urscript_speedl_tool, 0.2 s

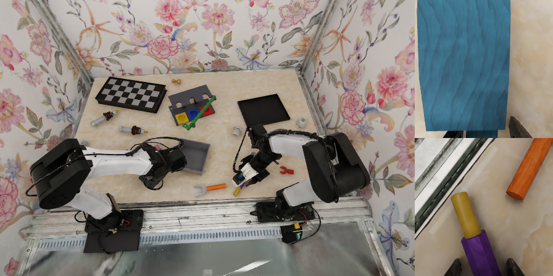R 122 815 316, -42 88 -23, -61 -8 79, 43. L -235 812 339, -32 89 32, 63 -5 78, 44. Camera 834, -2 85 53, 100 3 0

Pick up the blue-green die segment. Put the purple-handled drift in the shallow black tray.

speedl(in_tool([-0.004, -0.001, 0.019, 0.14, 0.07, 0.06]), a=5) # right
rq_move(141) # right
speedl(in_tool([0.002, -0.002, -0.001, -0.01, -0.01, 0.01]), a=5) # left
rq_move(136) # left
